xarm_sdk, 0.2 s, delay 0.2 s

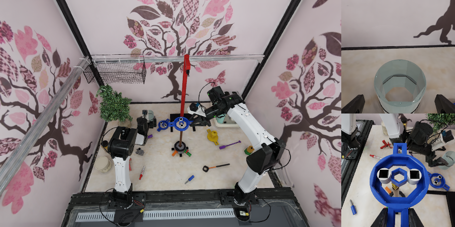R 307 -56 302, -2 78 -62, 100 4 2, 24. L 526 220 81, 96 -8 -27, -8 -100 -1, 87. Camera -127 63 894, 65 -1 -76, -3 -100 -1
right.set_servo_cartesian([306.7, -55.7, 302.1, 178.3, -51.3, 93.5])
right.set_gripper_position(229)
left.set_servo_cartesian([526.1, 219.9, 80.5, -178.7, -74.1, -6.0])
left.set_gripper_position(840)

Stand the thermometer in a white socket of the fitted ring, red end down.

right.set_servo_cartesian([301.4, -58.5, 301.3, 180.9, -52.8, 92.4])
right.set_gripper_position(0)
left.set_servo_cartesian([520.5, 221.4, 90.0, -178.4, -74.4, -5.8])
left.set_gripper_position(850)
